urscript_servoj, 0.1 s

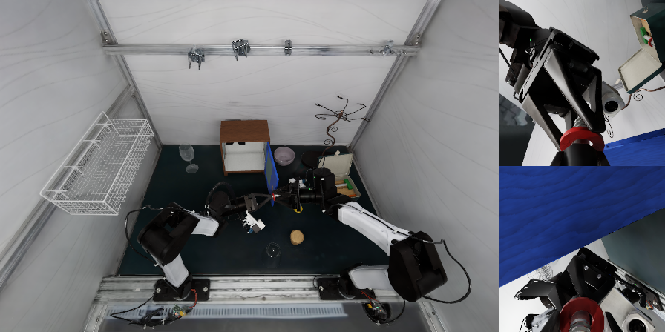R joints 21 78 46 2 -55 87, 279 -49 213, 18 94 -29, -40 -20 -89, 33. L joints -34 98 32 75 43 115, 274 -15 209, 23 -97 12, 52 2 -85, 24. Camera -130 65 883, 64 -1 -77, -1 -100 1
servoj([0.3666, 1.3563, 0.8038, 0.0316, -0.9549, 1.5136]) # right
rq_move(166) # right
servoj([-0.5986, 1.7121, 0.5565, 1.3055, 0.7451, 2.0102]) # left
rq_move(191) # left

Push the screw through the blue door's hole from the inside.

servoj([0.3666, 1.3563, 0.8038, 0.0295, -0.9542, 1.5136]) # right
rq_move(187) # right
servoj([-0.5986, 1.7129, 0.5564, 1.3055, 0.7451, 2.0102]) # left
rq_move(255) # left
